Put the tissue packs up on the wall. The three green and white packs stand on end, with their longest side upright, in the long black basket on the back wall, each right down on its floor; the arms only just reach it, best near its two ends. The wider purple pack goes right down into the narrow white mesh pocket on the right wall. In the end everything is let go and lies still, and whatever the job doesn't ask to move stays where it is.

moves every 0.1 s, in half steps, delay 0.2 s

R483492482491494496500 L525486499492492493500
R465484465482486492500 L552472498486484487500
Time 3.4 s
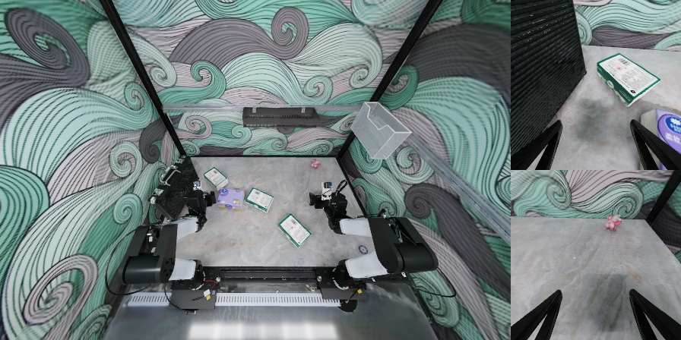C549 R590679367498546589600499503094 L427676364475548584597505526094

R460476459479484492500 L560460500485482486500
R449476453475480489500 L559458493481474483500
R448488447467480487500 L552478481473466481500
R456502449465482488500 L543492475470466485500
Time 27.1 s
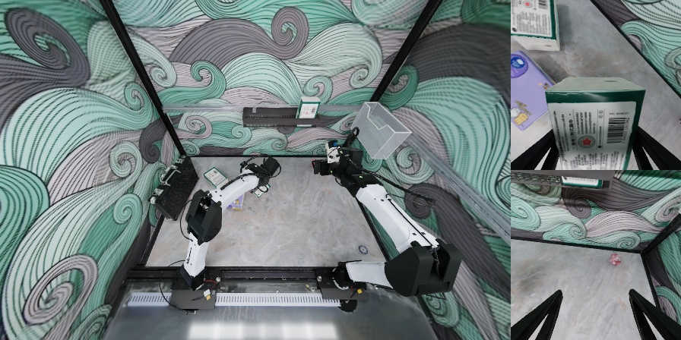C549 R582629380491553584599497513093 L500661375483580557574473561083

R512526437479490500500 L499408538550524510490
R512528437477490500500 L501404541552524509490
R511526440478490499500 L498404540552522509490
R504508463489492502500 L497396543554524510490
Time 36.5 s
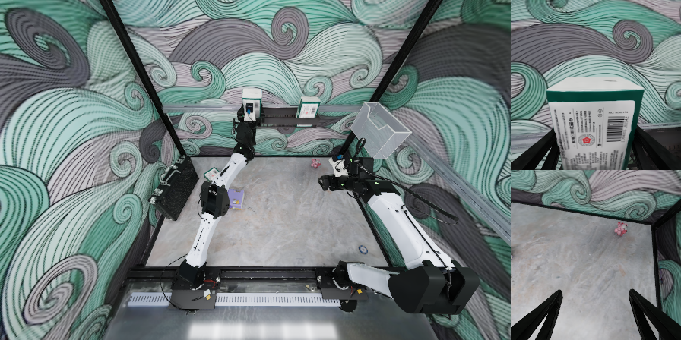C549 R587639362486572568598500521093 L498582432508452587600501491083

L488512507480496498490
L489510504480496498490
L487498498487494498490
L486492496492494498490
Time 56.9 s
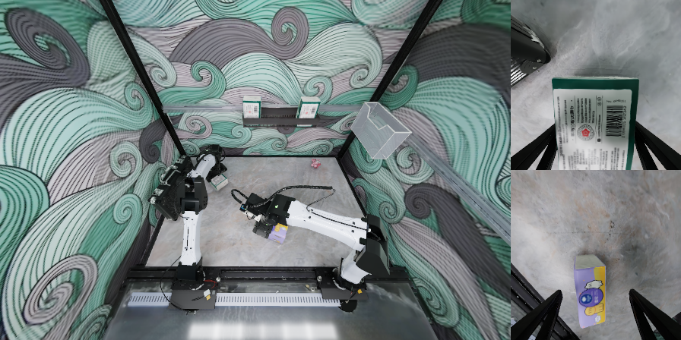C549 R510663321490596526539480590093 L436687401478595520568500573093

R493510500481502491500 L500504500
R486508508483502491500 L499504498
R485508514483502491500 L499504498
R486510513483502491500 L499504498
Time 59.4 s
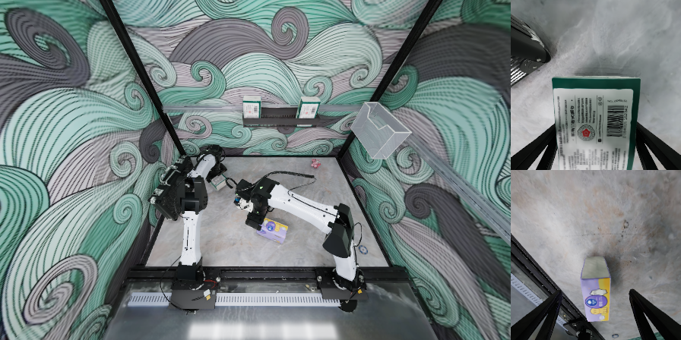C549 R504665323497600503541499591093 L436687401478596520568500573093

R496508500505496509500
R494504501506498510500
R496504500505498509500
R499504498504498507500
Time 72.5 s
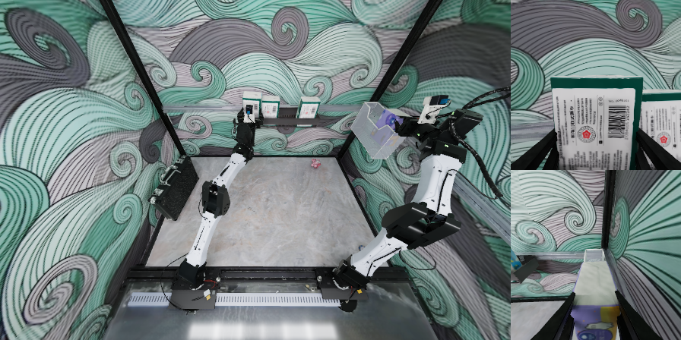C549 R653579398502511599600500498050 L497588437508457590600502492080

R502536496476498502490 L502528511485498497490
R502532496483500503490 L502528511487498498490
R501528497488500503490 L500528512488498500490
R502526496489500504490 L502522511492500502490
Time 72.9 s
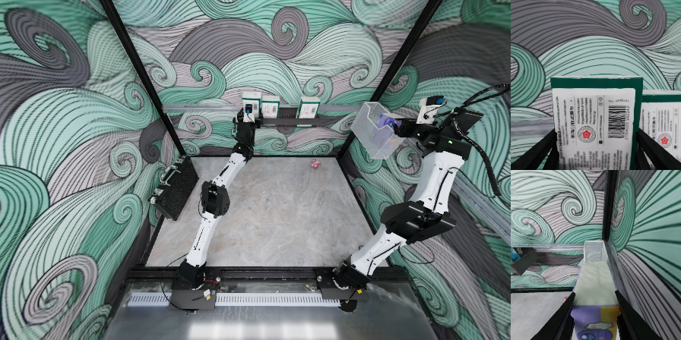C549 R653582398501520598600500499050 L497588437507459591600499492080

R502526496490500503490 L503522510494500501490
R502522496491500505490 L505522509
R503522498491500505490 L507520508
R503520498493500504490 L504520507
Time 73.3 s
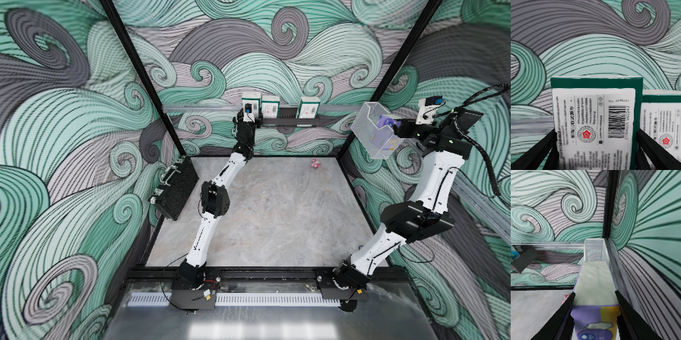C549 R653583398501522598600499499050 L496589437506461592600499493080

R503518498493500504490 L504520507
R502518499493500504490 L502520508
R500518500493500504490 L502518508
R500516500494500506490 L504518507
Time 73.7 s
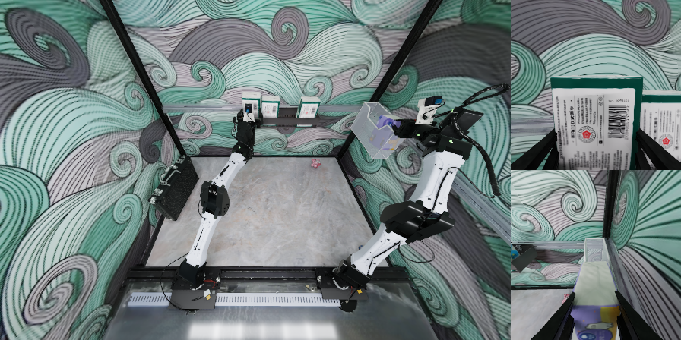C549 R653583398501522597600499500050 L496589437506461592600498493080

R502516499496500505490 L504518507
R500514500 L504518507
R498512501 L502518508
R498514501 L504518507
R500514500 L504518507
R501512502 L504516507
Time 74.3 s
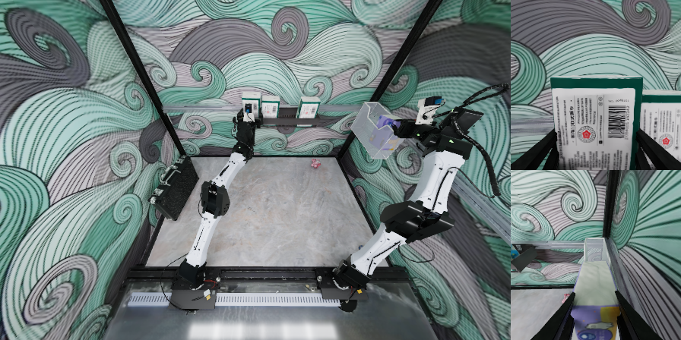C549 R653583398501523597600499500050 L496589437506461592600498493080

R500512500 L504516507
R500512500 L502516508
R500512500 L502516508
R499512503 L504516507
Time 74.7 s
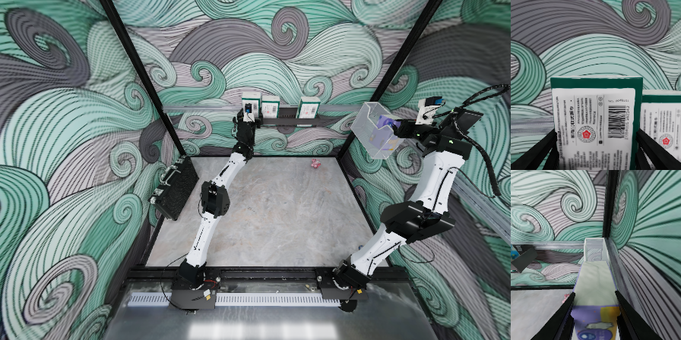C549 R653583398501522597600500499050 L496589437506461592600498493080

R498512501 L506516506
R498512501 L506516506
R501512502496500500525 L504516507497502502514
R501512502496500500525 L504518507497502502514
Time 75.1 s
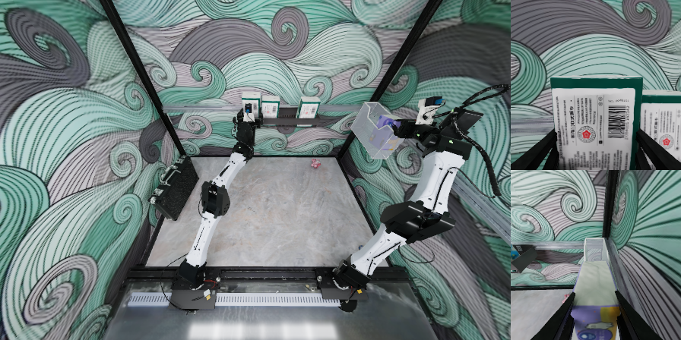C549 R653583398501522598600500499050 L496588437506461592600498493080

R499512503494500501522 L504516507497502502512
R500506504 L500516507
R503504505 L498516508
R503504505 L498516508
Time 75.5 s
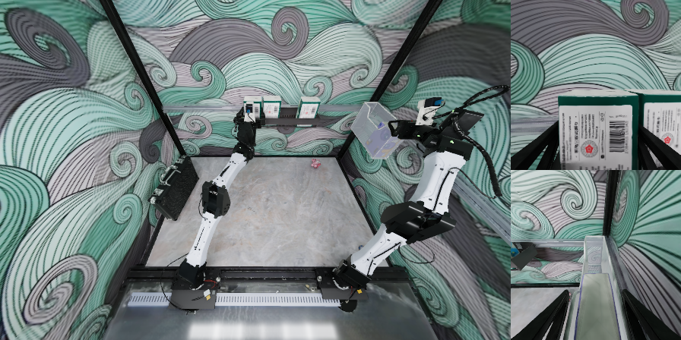C549 R653584397500524597600499500074 L497589437507461592600498492093

R503502505 L498516508
R503502505 L497516506
R501502506 L497516506
R501502506 L498516508
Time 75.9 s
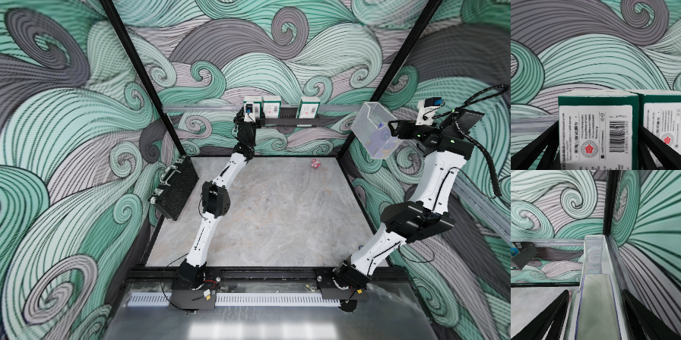C549 R653584397500525597600500500074 L497589437506461592600498492093

R501502506 L498516508493500504500
R500504504 L498516508493500504500
R500504504 L498516508493500504500
R500506504 L498516508493500504500
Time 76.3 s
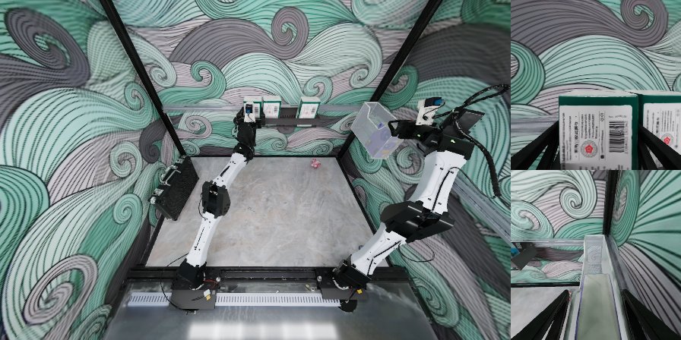C549 R653584397500525597600500499074 L497588436506460591600497492093

R500506504 L498516508493500504500
R495492480505498501500 L494510482493500504500
R488478456510498501500 L493502456493500504500
R477454432515498498500 L490490427
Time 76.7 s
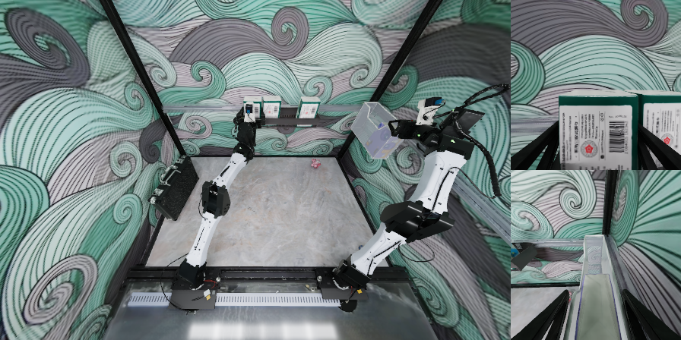C549 R653585397501525597600501499074 L497589436506460591600498492093

R500500500500500500500 L500500500
R500500500 L500500500500500500500
R503506521 L502494503
R502508511 L501506490496502505500
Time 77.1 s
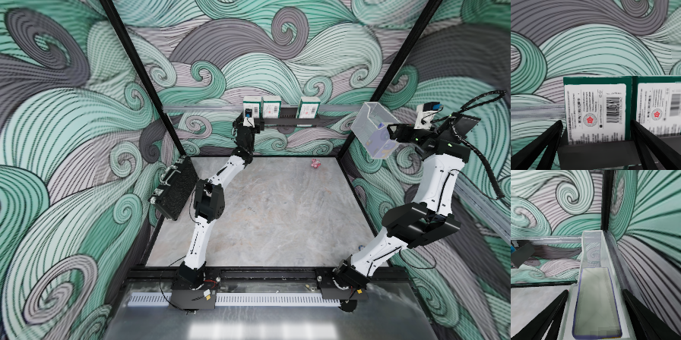C549 R654588396502526597600502498075 L497593433507466594600499492093

R504506502 L502502496496502505500
R503506501 L503502498
R503506501 L503502498496502505500
R503506501 L503502498496502505500
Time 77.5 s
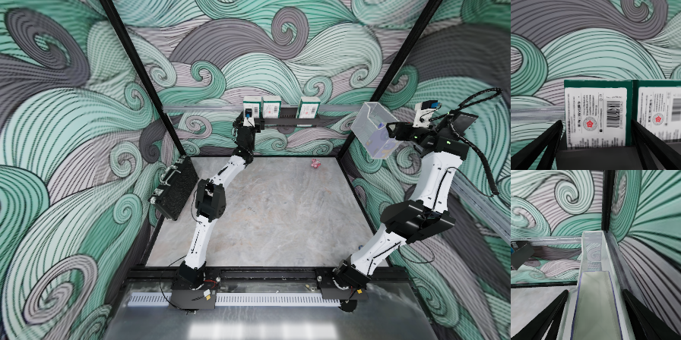C549 R654588398501527596600502498075 L497593433507464593600498492093

R503506501 L503502498496502505500
R503498501503498501500 L503494494
R500490500507498500500 L504488491
R500482500512498500500 L504480486
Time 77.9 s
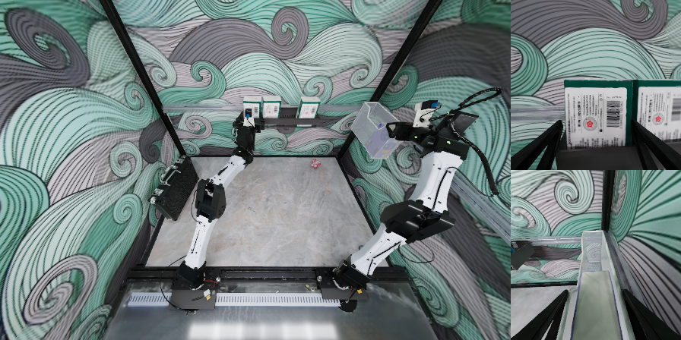C549 R654588398501527596600503498075 L497593433507464593600498492093

R501474497514500501500 L502474480
R497460488515500503500 L500470465
R498448480517500502500 L500466452
R496438470517500502500 L496458442
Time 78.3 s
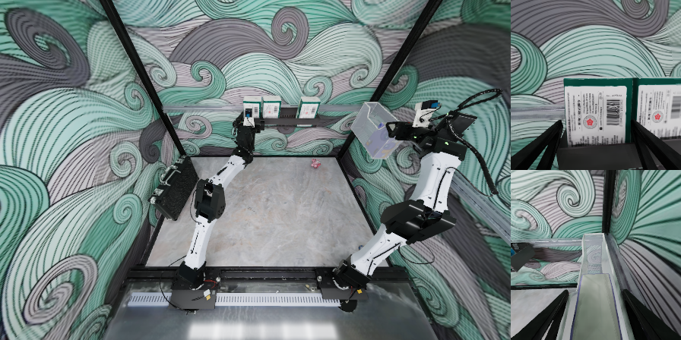C549 R654587399500523597600502499075 L496594432507467594600499492093

R493426460520500498500 L498448437509500499500
R484422440520498495500 L497442419514500496500
R477418421519498493500 L494436402518498494500
R465416405518500492500 L488400380530498492500
